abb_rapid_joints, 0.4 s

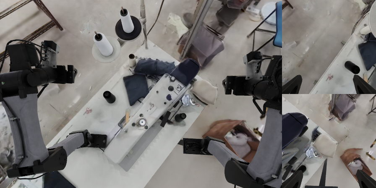R joints -12 73 94 -83 -5 -13, 265 -347 304, 47 0 -88, 4 -100 2, 92. L joints 12 74 94 -79 8 11, 281 349 305, 50 -2 -86, -2 -100 2, 92. Camera 48 5 890, 25 4 -97, 5 -100 -2
T_ROB_R: MoveAbsJ [-12.3,73.1,93.9,-82.7,-5.4,-13.2], vmax, fine, tool0;
T_ROB_R: g_MoveTo 92.0;
T_ROB_L: MoveAbsJ [11.7,74.3,93.7,-79.2,7.9,10.6], vmax, fine, tool0;
T_ROB_L: g_MoveTo 92.0;

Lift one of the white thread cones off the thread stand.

T_ROB_R: MoveAbsJ [-6.5,61.5,87.8,-81.6,-13.0,-17.6], vmax, fine, tool0;
T_ROB_L: MoveAbsJ [9.9,65.7,81.8,-60.8,18.7,12.2], vmax, fine, tool0;
